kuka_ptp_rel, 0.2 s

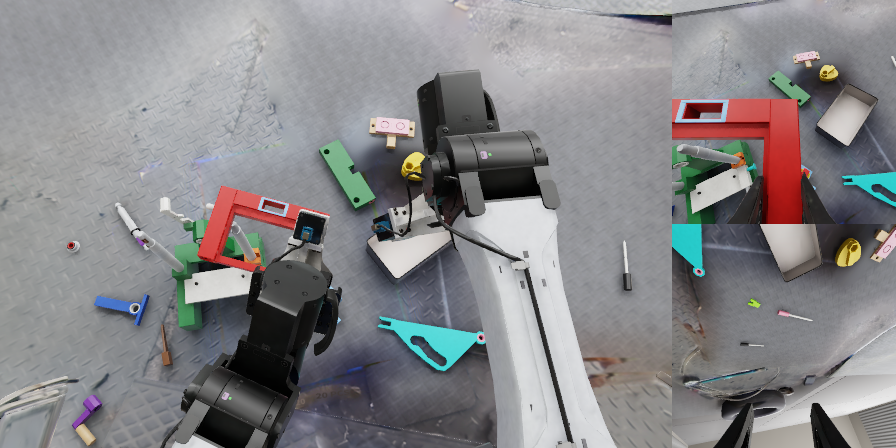R joints -11 97 99 -78 25 -99, 331 -303 341, 14 -46 -88, 98 -5 18, 42. L joints -40 81 59 -18 -11 -2, 339 -75 298, 69 -34 -64, -51 -86 -10, 27. Camera 165 -64 875, 34 -10 -93, -29 -96 0

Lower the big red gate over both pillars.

L: PTP_REL {A1 -2.52, A2 -2.72, A3 -5.49, A4 3.71, A5 1.50, A6 2.58}
L: GRIP(0.0)
